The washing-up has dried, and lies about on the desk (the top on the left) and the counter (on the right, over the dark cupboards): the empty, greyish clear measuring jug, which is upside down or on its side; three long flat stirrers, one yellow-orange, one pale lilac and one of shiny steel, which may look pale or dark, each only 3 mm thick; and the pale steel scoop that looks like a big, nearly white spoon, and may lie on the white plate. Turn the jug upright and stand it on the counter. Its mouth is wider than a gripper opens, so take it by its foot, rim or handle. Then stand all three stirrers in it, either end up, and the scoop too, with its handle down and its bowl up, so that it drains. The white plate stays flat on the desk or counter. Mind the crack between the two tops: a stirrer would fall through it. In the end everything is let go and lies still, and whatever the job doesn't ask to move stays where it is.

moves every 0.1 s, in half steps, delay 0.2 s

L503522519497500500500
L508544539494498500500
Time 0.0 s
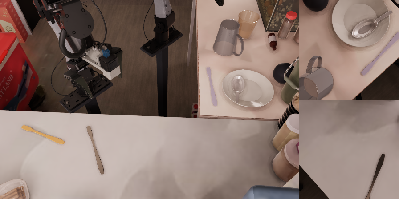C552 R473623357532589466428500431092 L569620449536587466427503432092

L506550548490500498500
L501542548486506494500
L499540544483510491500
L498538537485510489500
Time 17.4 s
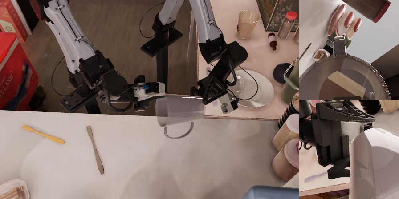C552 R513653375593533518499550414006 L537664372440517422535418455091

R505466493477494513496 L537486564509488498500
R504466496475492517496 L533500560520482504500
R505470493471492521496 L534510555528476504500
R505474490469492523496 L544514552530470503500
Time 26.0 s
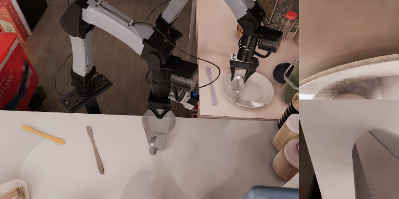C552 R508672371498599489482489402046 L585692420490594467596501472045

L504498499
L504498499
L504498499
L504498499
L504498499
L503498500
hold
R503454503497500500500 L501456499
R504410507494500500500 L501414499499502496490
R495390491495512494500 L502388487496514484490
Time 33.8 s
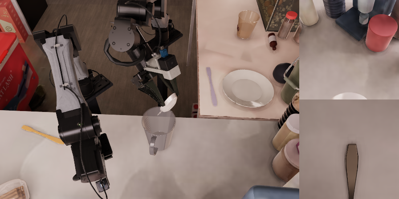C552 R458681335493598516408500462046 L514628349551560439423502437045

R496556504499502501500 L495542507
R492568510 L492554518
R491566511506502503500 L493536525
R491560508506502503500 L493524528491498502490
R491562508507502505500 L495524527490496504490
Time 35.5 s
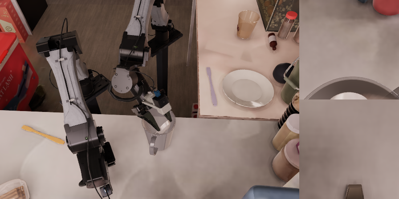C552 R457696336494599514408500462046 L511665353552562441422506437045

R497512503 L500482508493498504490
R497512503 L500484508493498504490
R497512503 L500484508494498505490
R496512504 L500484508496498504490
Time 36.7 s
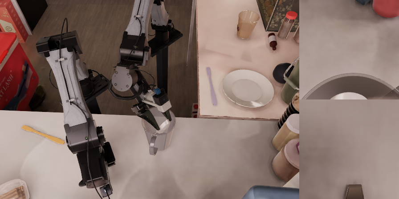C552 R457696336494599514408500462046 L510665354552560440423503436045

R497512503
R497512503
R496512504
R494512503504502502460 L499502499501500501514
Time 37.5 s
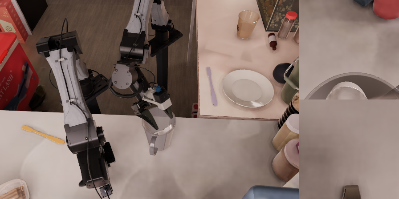C552 R457696335494599514408500462015 L511664355552560440423502436057

R498512504504500502486 L499498496
R498512504 L499498496
R497512503 L499498496
R497512503 L499498496
R497512503
R498512504
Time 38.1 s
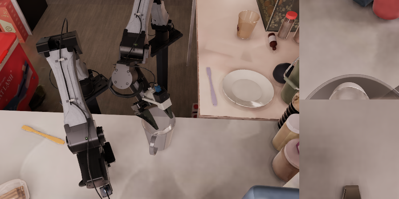C552 R457696335494599514408500462015 L511663355552560439423502436057

R498512504 L500506500
R498512504 L500506500
R497512503 L500506500
R497512503 L500506500
R497512503 L500506500
R497512503 L500506500
R498512504 L500506500
R498512504 L500506500
R497512503 L500506500
R497512503 L500504500
R498512504 L500506500
R498512504 L500504500
R497512503 L500504500
R497512503 L500504500
R498512504 L500504500
R498512504 L500504500
R497512503 L500504500
R497512503 L500504500
R497512503 L500504500
R498512504
R498512504
R498472504 L486470518
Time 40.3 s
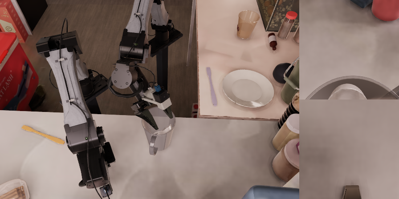C552 R457696335494599514408500462015 L510663354552560439423502436057

R498430507501500501490 L473436536
R511390501487504498490 L469402550497502503500
R528358483469506493490 L475366553491502505500
R538346482458508490490 L506376546494506508500
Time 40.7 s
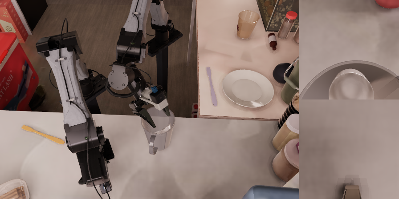C552 R456693339492597521407500462015 L507664358552564444422508437057

R542354484454508491490 L530404535498508513500
R537372490458510492490 L541442533508512515500
R524404494471508494490 L541466525509510510500
R524404494468510494490 L543474523509512510500
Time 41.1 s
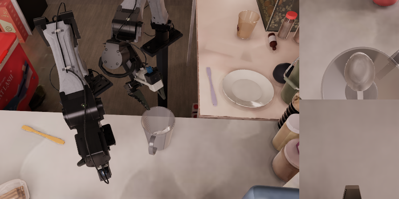C552 R461675339496600507406498465015 L506653366548568444420508441057

R526396496465510494490 L541474527512516510500
R533380500459510494490 L549476536516520512500
R524392497462510494490 L541474530511516509500
R523392498461512493490 L538480530511516509500
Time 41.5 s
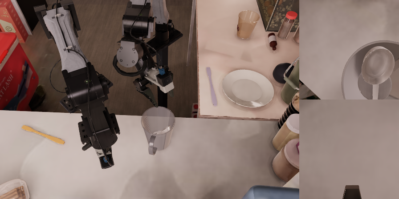C552 R466666340497600497405496469015 L512654369542576450417510445057

R523394501461512493490 L537488534515518508500
R528384504458512492490 L545494537518520511500
R531376507452514492490 L552494539518520511500
R531374507451516491490 L551492541518522511500
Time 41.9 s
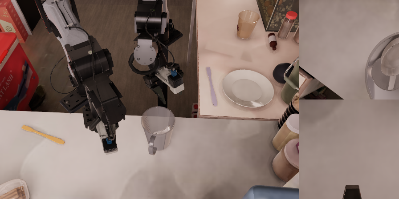C552 R471655341499599483404494473015 L518656373535583456413511451057

R524386505454516491490 L541490536517522509500
R522386507452520489490 L544492536518522511500
R524384508448520491490 L548496535519524512500
R517396506454518491490 L541492522512520510500
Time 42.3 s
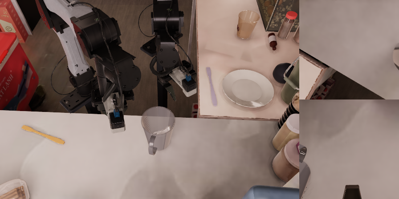C552 R478643343500594466403492478015 L526660379528590467410513459057

R517394506450520486490 L547506522515522511500
R521390505444522486490 L550524528523526514500
R531384510438524483490 L562540535530528516500
R529384508434526481490 L565544536530528516500
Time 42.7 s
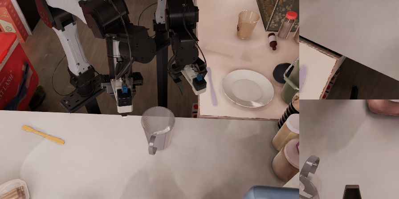C552 R485634345499586449402490484015 L534660384521595476406513468057

R507402502450524484490 L541526522518524511500
R503408500450524484490 L539524519516524512500
R510408502446524482490 L544528525521526514500
R508420503453518484490 L542524519515520511500
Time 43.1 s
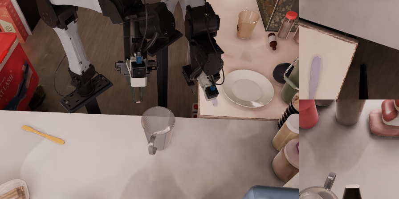C552 R493627348500574433401490490015 L543668390514599491403511477057

R506432503455520487490 L547532522517518509500
R504444502457520488490 L541528525518518511500
R510452508457518491490 L543528523516518512500
R497466503469516496490 L533520516510514508500
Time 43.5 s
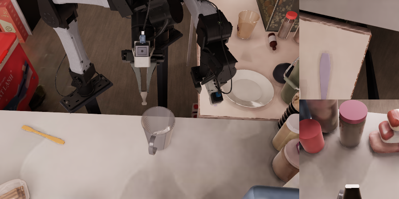C552 R498618349499558418400497499015 L550673394508600503401508488057

R494474500473516497490 L528516513507512507500
R497476500475514496490 L524510511507512507500
R503478503476512497490 L525512512507510507500
R503480503477510499490 L526514514507508507500
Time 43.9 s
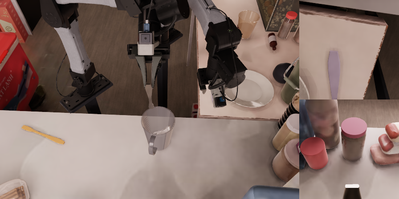C552 R500616350497548412400500503015 L554677396505599510400506494057

R499478501479510498490 L523512514505506506500
R497478503479508498490 L521510511504506504500
R497478503482508498490 L521508511504506504500
R496480504483508499490 L522508512506506503500
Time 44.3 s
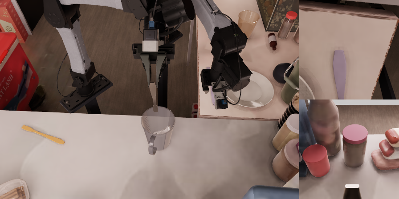C552 R503616351495540409400501507015 L557680398503599515400503499057

R496480504483508499490 L522508512506504503500
R494480503486506499490 L518504511
R493480501489504499490 L515500508
R490482501489504499490 L514498506
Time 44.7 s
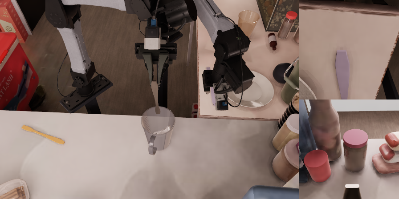C552 R504616351493536407400502508015 L558681398501598517400501501057

R490482501490504501490 L513498505
R489482502491504502490 L512500508
R489478502492504500490 L511500506
R491480502493502498490 L506500503
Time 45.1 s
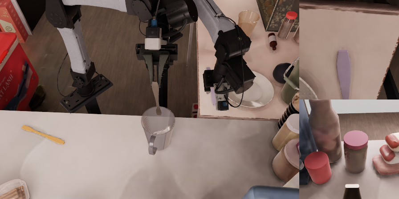C552 R504616351493535406400503509015 L558681399501598518400501501057

R493484501
R494486503
R496488501
R496490501
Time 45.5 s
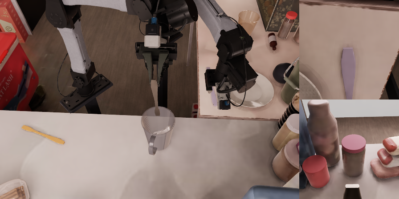C552 R503615351491532406400502510015 L560681399501598518400501501057

R496492501
R496492501
R497496500
R500500500
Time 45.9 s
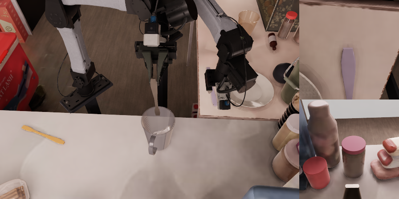C552 R503614351492531405401503510015 L560681399501598518400501501057

hold
hold
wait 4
R500534500 L501520504500500500481
R500562500 L502542509500498500481
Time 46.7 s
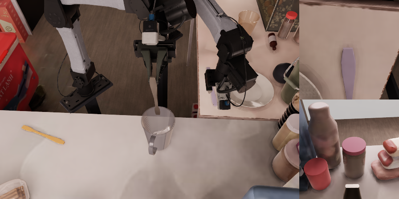C552 R503613351492531405401504510015 L560681399501598518400501501057

R499570501 L501550516501498501491
R499574501503500506490 L499550523
R497574500 L502546520
R497566500 L503538519
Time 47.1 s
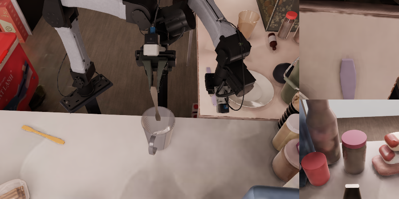C552 R503622351492531405401504510015 L560687399501598518400501501038

R496570501 L503534519
R497568500 L504532516
R496568501 L501532516
R497544500 L502522514
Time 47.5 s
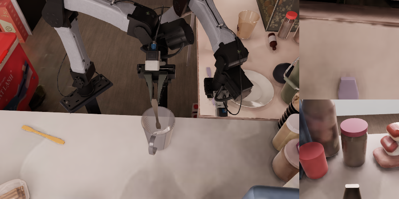C552 R503633351492531405401504510015 L560693400501598518400501501038

R497540500 L501516516
R501540499 L502512514
R500548500504500504490 L501512513
R501554501508500506490 L501512513
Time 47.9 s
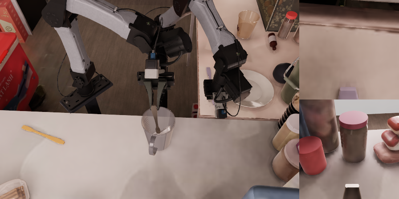C552 R503640351492530405401505510015 L560696401501598517400501501038

R501560501510498508490 L502512514
R504564502510498508490 L502512514
R504568502511498509490 L502512514
R504568502512496508490 L502512514
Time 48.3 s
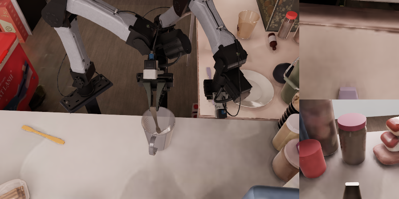C552 R502641351491528404401507511015 L560696401501598517400501501038

R507572502512496508490 L502512514
R507572502514496509490 L502512514
R511570503518494511490 L501512513
R511570503518494511490 L499512514
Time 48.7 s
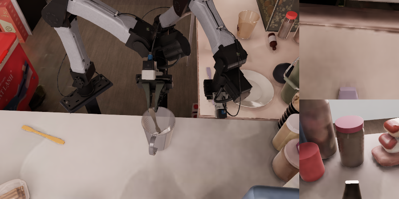C552 R501641351490525404401508513015 L560696401501599517400501501038

R511570503518494511490 L499512514
R511570503518494511490 L499512514
R511570503518494511490 L499512514
R511570503518492511490 L499512514
R511570503518492511490 L499512514
R511570503518492511490 L499512514
R511570503518492511490 L499512514
R513570505519492509490 L499512514
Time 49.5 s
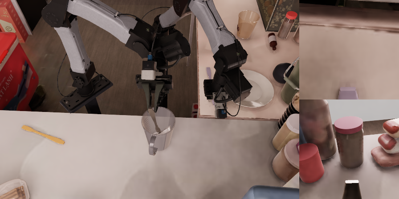C552 R501642351489524404401508513015 L560696401501599517400500501038

R513570505521492511490 L499512514
R513568505519492509490 L499512514
R512538508511492509490 L499512514
R512506513502494509490 L499512514
R509478516497494508490 L499512514
R508450517490496504490 L499512514
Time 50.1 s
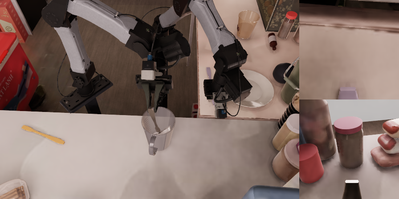C552 R501642351489524403401507513015 L560696401501599517400500501038

R488436511489500502490 L499512514
R471428507489502499490 L499512514
R470460500492502497490 L501512513
R476500497493502498490 L499512514
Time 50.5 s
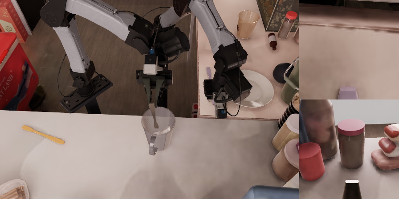C552 R501638353491522403401504510015 L560696401501599517400500501038

R483544496497502506490 L501512513
R489562497501502513490 L501512513
R494554497501502510490 L501512513
R497538497501502507490 L501512513
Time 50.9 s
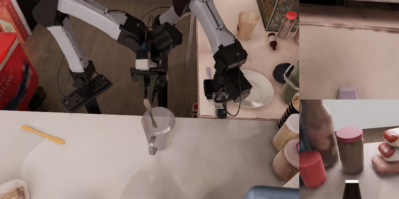C552 R498637354493518402401509509015 L560696401501599517400500501038

R499540496502502509490 L499512514
R502540496501502507490 L501512513
R502542496501502507490 L499512514
R502540496501502507490 L499512514
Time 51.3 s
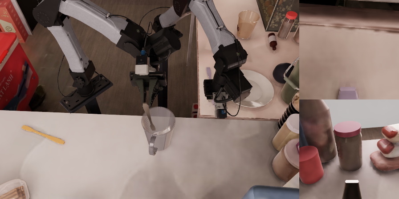C552 R497642354493518402401509509015 L560696401501599517400500501038

R500536497501502507490 L499512514
R500536497501502507490 L499512514
R499536496501502507490 L499512514
R499534496501502507490 L499512514
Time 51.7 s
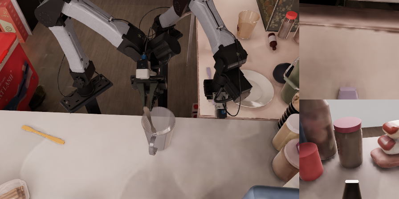C552 R497645354493518402401509509015 L560696401501599517400500501038

R499528496501502507490 L499512514
R500522497501502507490 L499512514
R502518496501502507490 L499512514
R500518494501502507490 L499512514
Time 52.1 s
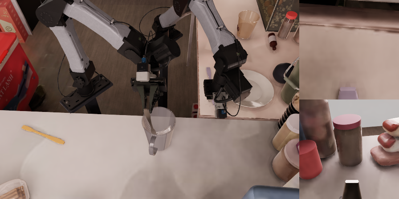C552 R497647354493518402401509509015 L560696401501599517400500501038

R500518494501502507490 L499512514
R500518497501502507490 L499512514
R499514499503502506490 L501512513
R497508497 L499512514
L501512513
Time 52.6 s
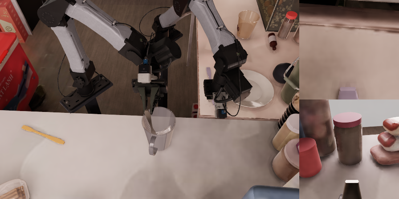C552 R498649354492519402401506509015 L560696401501599517400500501038

L499512514
L499512514
L499512514
R501496499 L499512514
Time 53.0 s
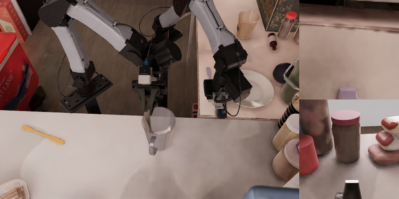C552 R497650354492519402401504509015 L560696401501599517400500501038

R503496500 L501512513
R503496500 L499512514
R503496500 L499512514
R503494500 L499512514
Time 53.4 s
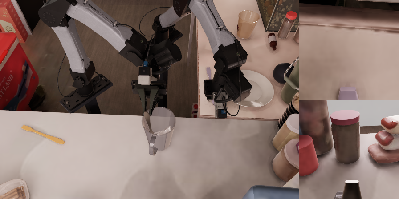C552 R497650354491519402401505510015 L560696401501599517400500501038

R503494500 L499512514
R503494500 L499512514
R503496500 L499512514
L499512514
L499512514
